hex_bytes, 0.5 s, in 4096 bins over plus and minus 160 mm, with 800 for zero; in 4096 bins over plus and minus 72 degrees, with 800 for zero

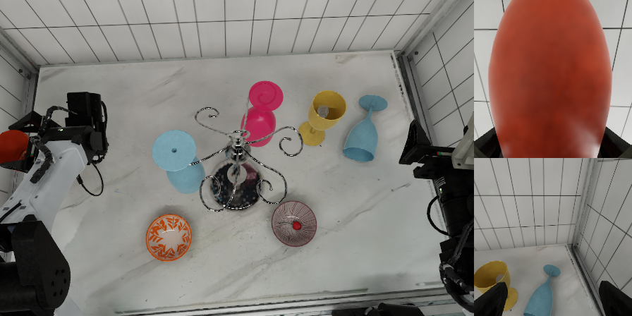R 379 492 225, 10 19 98, 99 -5 -10, 92. L -461 608 227, -100 8 -4, 4 -1 -100, 80. Camera 802, 2 95 32, 100 -2 0

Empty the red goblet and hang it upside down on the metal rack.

80080080080080080000082180280580080280832F
